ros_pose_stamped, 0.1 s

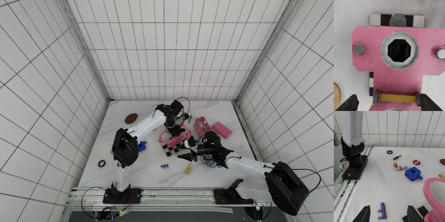R 181 -8 180, -2 98 -21, 100 2 0, 47. L 336 13 150, 15 -25 -96, -87 -50 -1, 76. Camera -119 57 882, 64 1 -76, 0 -100 0
right_pose: {position: {x: 0.1813, y: -0.0078, z: 0.1800}, orientation: {x: -0.545, y: -0.556, z: -0.439, w: 0.447}}
right_gripper: {position: 0.0471}
left_pose: {position: {x: 0.3364, y: 0.0125, z: 0.1499}, orientation: {x: 0.857, y: -0.494, z: 0.128, w: 0.070}}
left_gripper: {position: 0.0763}

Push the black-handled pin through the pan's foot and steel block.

right_pose: {position: {x: 0.1812, y: -0.0078, z: 0.1798}, orientation: {x: -0.546, y: -0.556, z: -0.439, w: 0.447}}
right_gripper: {position: 0.0480}
left_pose: {position: {x: 0.3163, y: 0.0518, z: 0.1694}, orientation: {x: 0.897, y: -0.425, z: 0.092, w: 0.075}}
left_gripper: {position: 0.0768}
